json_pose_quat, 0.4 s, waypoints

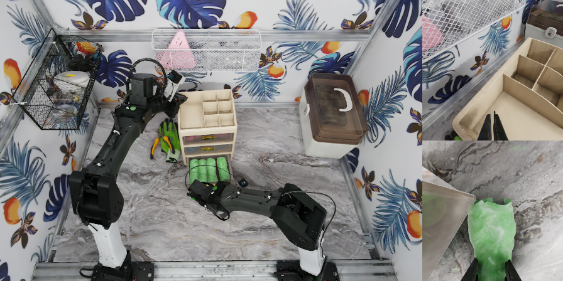R 254 -34 29, 40 -18 -90, -76 -60 -22, 26. L 530 113 295, 63 -64 -44, -73 -68 -4, 5. Camera -86 26 944, 56 -1 -83, -1 -100 1
{"right": {"position": [0.254, -0.034, 0.029], "rotation": [0.013, -0.866, 0.445, -0.227], "gripper": 0.026}, "left": {"position": [0.530, 0.113, 0.295], "rotation": [0.194, 0.775, -0.346, 0.492], "gripper": 0.005}}

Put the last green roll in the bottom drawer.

{"right": {"position": [0.244, -0.037, 0.068], "rotation": [-0.014, -0.892, 0.381, -0.243], "gripper": 0.020}, "left": {"position": [0.526, 0.116, 0.270], "rotation": [0.200, 0.799, -0.338, 0.456]}}
